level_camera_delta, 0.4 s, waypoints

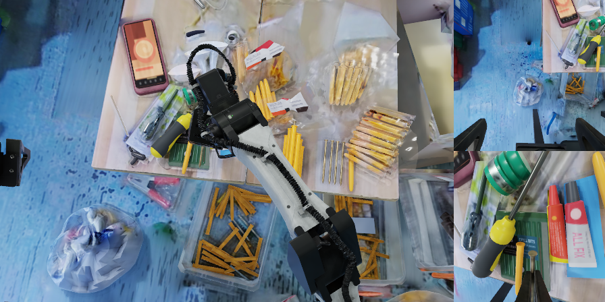R -45 911 335, -29 93 24, 94 32 -10, 4. L -364 679 219, 5 89 44, 99 0 -11, 94. Camera 975, 0 95 31, 100 0 0

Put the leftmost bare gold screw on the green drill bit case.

R491519495494500502496 L500500500
